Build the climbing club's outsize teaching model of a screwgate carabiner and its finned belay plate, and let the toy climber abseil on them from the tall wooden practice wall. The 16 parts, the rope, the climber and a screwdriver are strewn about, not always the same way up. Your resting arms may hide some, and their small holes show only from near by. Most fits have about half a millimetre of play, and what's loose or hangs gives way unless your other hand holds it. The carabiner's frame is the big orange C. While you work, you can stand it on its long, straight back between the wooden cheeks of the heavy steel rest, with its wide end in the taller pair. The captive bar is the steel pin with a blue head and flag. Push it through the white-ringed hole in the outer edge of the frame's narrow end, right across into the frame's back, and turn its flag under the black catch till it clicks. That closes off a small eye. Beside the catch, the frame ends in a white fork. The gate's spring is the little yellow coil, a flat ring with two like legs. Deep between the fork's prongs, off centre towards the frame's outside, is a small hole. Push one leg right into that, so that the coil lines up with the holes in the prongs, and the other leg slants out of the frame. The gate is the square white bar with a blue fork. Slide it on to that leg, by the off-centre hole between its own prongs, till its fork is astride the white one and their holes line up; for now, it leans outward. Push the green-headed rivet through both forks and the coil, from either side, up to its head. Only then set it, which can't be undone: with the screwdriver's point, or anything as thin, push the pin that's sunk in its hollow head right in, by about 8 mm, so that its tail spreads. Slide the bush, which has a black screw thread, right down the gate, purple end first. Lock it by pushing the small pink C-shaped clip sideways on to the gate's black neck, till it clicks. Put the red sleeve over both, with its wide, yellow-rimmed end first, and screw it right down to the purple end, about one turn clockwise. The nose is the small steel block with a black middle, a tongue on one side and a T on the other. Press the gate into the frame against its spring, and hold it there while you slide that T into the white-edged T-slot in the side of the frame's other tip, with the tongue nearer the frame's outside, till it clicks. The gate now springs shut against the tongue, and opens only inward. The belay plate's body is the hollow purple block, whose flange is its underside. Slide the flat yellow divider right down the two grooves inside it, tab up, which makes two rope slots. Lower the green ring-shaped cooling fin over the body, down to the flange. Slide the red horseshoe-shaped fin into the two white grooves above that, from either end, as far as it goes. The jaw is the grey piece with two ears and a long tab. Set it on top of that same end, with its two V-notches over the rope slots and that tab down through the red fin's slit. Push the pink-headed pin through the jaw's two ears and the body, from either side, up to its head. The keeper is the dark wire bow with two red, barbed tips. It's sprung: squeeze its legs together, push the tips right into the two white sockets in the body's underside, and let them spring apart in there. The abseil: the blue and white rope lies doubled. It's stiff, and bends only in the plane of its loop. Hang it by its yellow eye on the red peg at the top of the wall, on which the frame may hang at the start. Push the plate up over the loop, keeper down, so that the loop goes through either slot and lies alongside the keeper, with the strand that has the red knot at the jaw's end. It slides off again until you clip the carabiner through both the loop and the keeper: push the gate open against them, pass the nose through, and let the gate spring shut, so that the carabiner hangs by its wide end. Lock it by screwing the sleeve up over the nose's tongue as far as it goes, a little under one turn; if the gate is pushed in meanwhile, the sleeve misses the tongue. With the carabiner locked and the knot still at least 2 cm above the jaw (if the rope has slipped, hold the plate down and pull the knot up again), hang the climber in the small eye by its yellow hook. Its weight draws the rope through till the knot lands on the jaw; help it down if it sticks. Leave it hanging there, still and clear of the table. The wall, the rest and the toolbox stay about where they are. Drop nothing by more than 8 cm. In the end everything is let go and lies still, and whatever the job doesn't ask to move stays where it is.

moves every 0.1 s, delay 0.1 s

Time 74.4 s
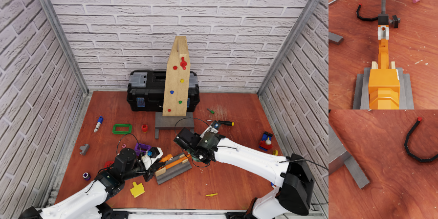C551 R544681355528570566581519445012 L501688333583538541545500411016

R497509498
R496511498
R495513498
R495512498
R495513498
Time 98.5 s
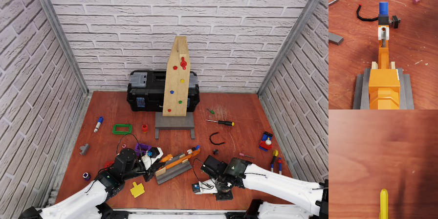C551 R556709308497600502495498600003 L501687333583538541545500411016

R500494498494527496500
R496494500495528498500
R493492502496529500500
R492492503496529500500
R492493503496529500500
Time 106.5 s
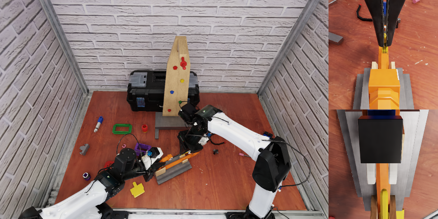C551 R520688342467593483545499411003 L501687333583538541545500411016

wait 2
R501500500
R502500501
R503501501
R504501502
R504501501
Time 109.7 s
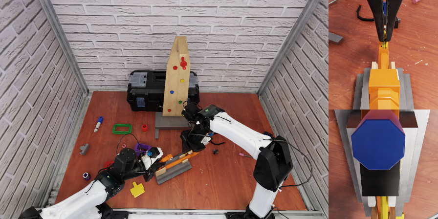C551 R523690343466593482545499411003 L501687333583538541545500411016

R503499502
R502501502
R502502502
R502502502
R502502502
R502502501
R501502501
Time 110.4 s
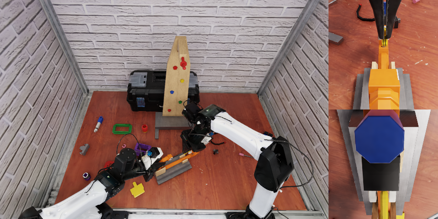C551 R523689344466593483545500411003 L501687333583538541545500411016

hold
hold
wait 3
R499502499
R498502499
R498502499
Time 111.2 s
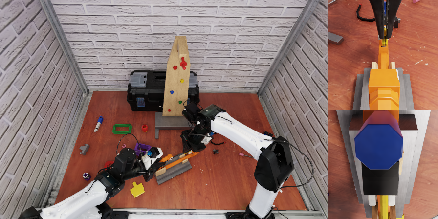C551 R523689344467593484545500411003 L501687333583538541545500411016

R498501499
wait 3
R501500502
R502501503
R503502503
R503502502
R504503502
R504502502499499501500
R504502501
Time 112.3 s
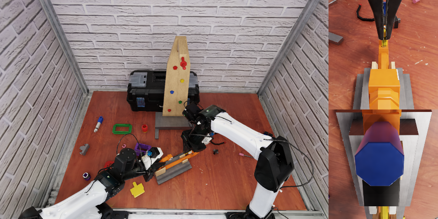C551 R524690344467593484544500410003 L501687333583538541545500411016

R504501501
R503502500
R502502499
R502502499
R502502499
R502502499
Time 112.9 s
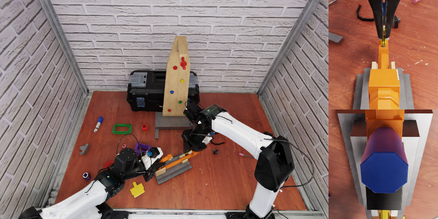C551 R524690344466592483545501411003 L501688333583538542545500411016

R502502499
R502502499
R500500500500500500500
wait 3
R501501500
R501501501500501499500
R502501501
R503502501
R503501501
R502501501
R502502501
R502502501
R502502501
R502502501
R502501501
R502501501
R502501501
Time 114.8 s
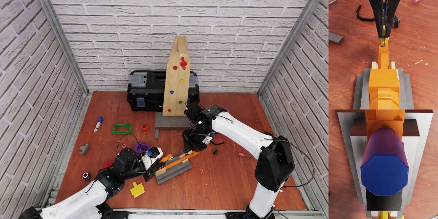C551 R525690345465592483545501411003 L501688333583538542545500411016

hold
R497498499
R496498498
R496498498
R496498498
R497498499
R498498500
R498498500
R498498500
R498498500
R498498500
R498498500
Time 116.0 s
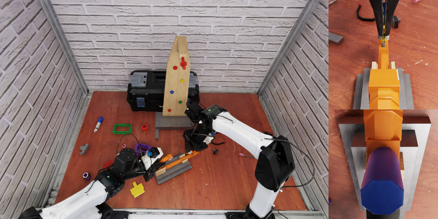C551 R526691345467593484544500410003 L501688333583538542545500411016

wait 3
R502501501
R504502502
R506503503
R507504503
R509505504
R511506505
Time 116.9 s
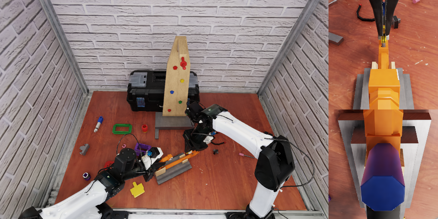C551 R526690345465592483544500410003 L501687333583538542545500411016

R510507504
R509507503
R508507503
R507507503
R507507503
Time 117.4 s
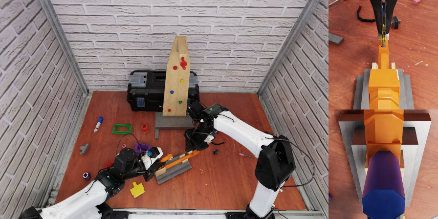C551 R527690346464592482545500410003 L501687333583538542545500411016

R506505503
R504504501
R502502500
hold
R500500500500500500500
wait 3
R500500500500500500514
R500500500500500500512
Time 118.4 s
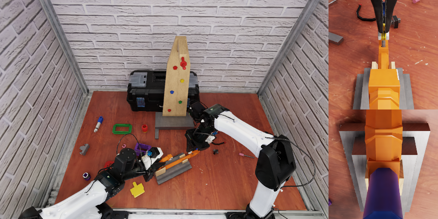C551 R528692346465592483545500410005 L501688333583538542545500411016

R500500500500500500507
R498498500
R498498500
R498498500
R498498500
R498498500
R499498501
R499498501
R499498501
R499498501
R499498501
R499498501
R499499500
R499499500
hold
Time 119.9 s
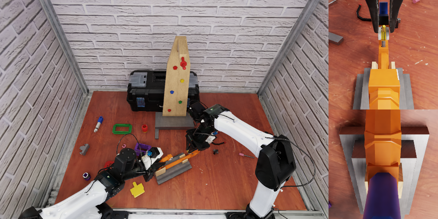C551 R528692346466593483545500410014 L501688333583538542545500411016

hold
L500500500500500500520
L500500500500500500520
L500500500500500500514
hold
hold
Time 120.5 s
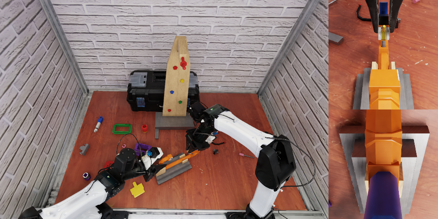C551 R528692346466592483545500410014 L501688333583538542545500411035

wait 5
R504486501501499501500 L486495496500499500500
R509473502503497501500 L472491493499498500500
R511471502503497501500 L470490492
R511474497505494501520 L471502501497497503500
R510478490507491501520 L474515511494496506500
R509478489509489502511 L472519522493493508500
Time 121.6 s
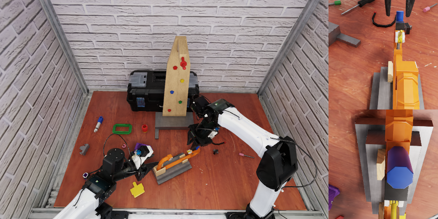C551 R530685348464592486547505412028 L491683333580535548551500414035

R508479490510488502500 L471512526496493506500
R508481491510488502500 L471505527499493505500
R507485491510488501500 L470503527500493504500
R506490492508490501500 L480500518501497503500
R506490492509490501500 L479500518501497502500
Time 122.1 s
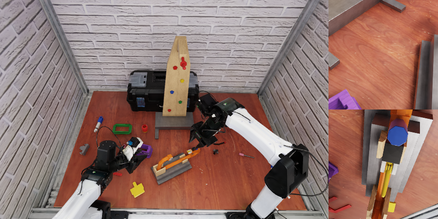C551 R531676346461592491557517419033 L477691345569547555565496424035

R506490491509490501500 L476501518501496502500
R506488490510489501500 L468503523500493503500
R505491492508491500500 L477500517501496502500
R503496494506493499500 L476500516501497502500
R503502495503496498500 L472501516501496502500
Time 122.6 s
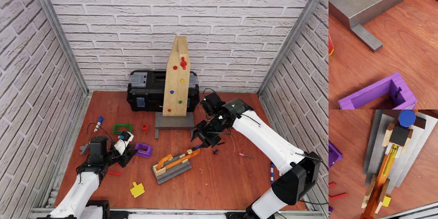C551 R533671344458591497564526428033 L466694352561550561573495432035

R502503496502497498500 L465503520500494502500
R502503497502498498500 L475501514500497502500
R502503497 L475501513501497502500
R502502497 L472502513501496502500
R501500499 L463506516500494502500
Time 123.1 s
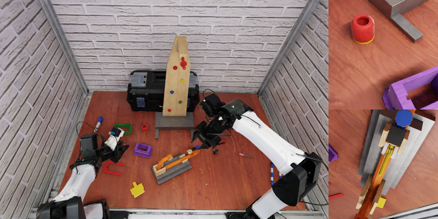C551 R533672343460592497566526430033 L453696358553553566580494440035

L473503513500497501500
L473501514501497502500
L471501516502497503500
L463504519501494503500
L472503515501496503500
